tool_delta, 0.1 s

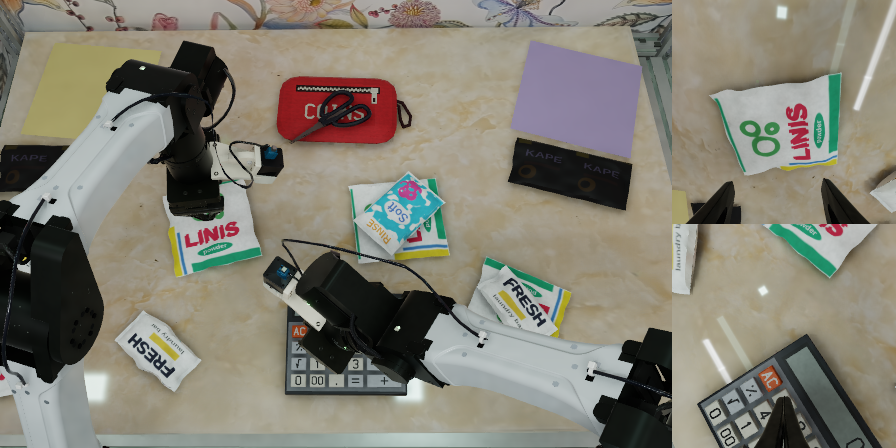R -36 794 230, -46 84 30, 54 0 84, 0. L -189 763 404, 0 100 3, 12 3 -99, 60. Camera 864, -1 91 42, 100 1 0

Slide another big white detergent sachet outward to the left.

R500500500500500500500 L521500514495499499501
